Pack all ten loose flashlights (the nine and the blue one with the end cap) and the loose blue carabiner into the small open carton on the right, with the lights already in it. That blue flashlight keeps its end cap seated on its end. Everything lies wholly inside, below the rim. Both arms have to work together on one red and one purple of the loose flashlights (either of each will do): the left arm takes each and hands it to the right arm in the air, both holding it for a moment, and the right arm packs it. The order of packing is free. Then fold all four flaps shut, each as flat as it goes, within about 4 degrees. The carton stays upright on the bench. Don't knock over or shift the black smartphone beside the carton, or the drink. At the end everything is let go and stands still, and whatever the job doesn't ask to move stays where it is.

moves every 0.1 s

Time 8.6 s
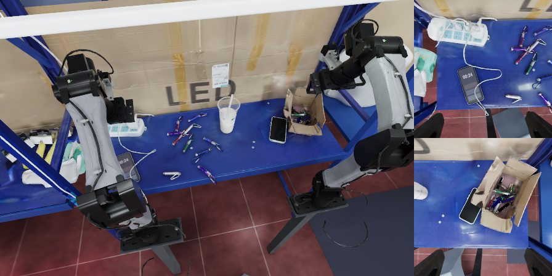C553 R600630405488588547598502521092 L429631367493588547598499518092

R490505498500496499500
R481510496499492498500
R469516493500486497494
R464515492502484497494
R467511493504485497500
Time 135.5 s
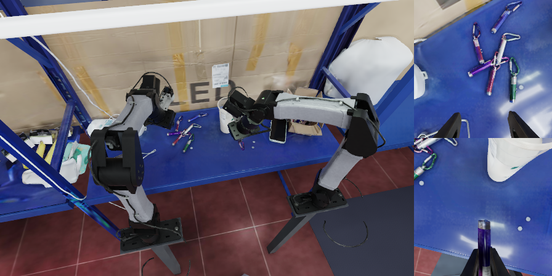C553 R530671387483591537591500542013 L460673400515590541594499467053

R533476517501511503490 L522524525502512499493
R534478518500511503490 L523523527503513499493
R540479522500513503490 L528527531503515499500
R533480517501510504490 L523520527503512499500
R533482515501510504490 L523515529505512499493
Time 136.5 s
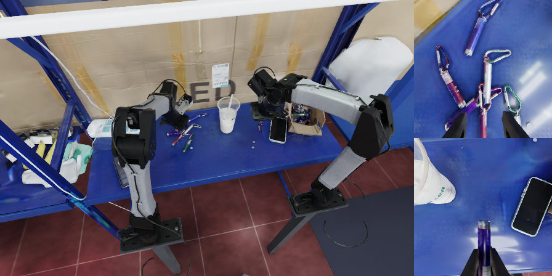C553 R553666404495591541599501511013 L472691414523591535584499446041

R541493515498511503490 L515506518504507499500
R532493510499507502490 L513506515503506498500
R530493508499506502490 L511505511502505498500
R531493510499506502490 L508501509502504498500
R538493515498509502490 L507499508502503498500
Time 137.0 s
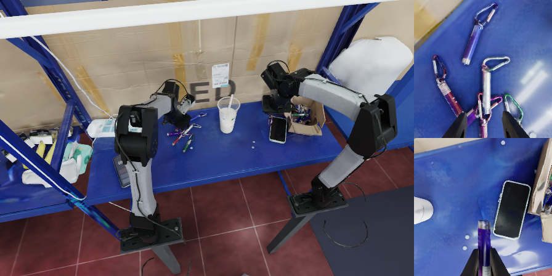C553 R567666412501591541600501494013 L474692416525590535583500444041

R530493511499506502490 L507500508502503498500
R527494511499504501490 L507501507502503499500
R527494514499503500490 L506502506501503499500
R534495520499505499490 L504501504
R527494516500504499490 L502500502
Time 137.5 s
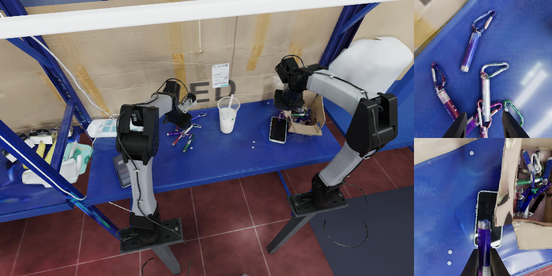C553 R580667419508592539598500481013 L475692418527589536581499441041

R527495514500502497490
R530495515501501495490
R540495521502502493490
R533494517502501494490
R532493519504500492490
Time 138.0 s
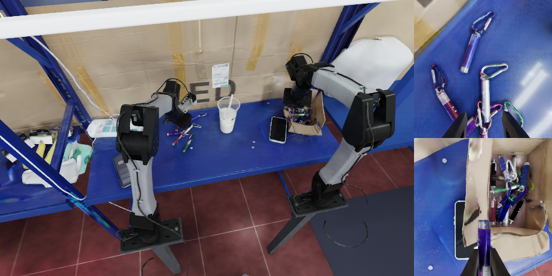C553 R592670423515592535597493476013 L476692418527589536581499441041

R534491522505499490490
R541492526506500489490
R534491524506499491490
R530490523506499491490
R527489522506498492490
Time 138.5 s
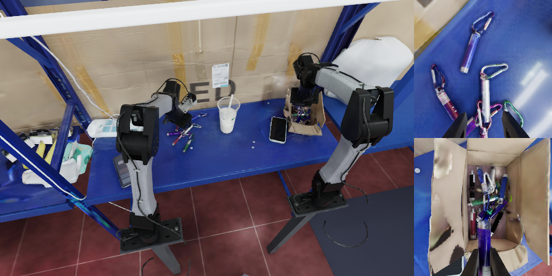C553 R603671427525590535595483475013 L476692418527589536581499441041

R527489522506499492490
R527489520506499492490
R522488519506499493490
R518487517506499495490
R516487516506499495490
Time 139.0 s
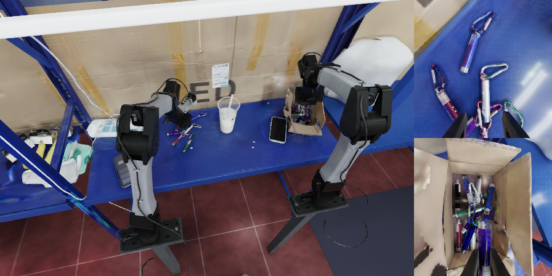C553 R610672431532588535594476474013 L476692418527589536581499441041

R515487515506499496490
R515488515506499496490
R516488515506499496490
R516489514505500496490
R513489513505500497490
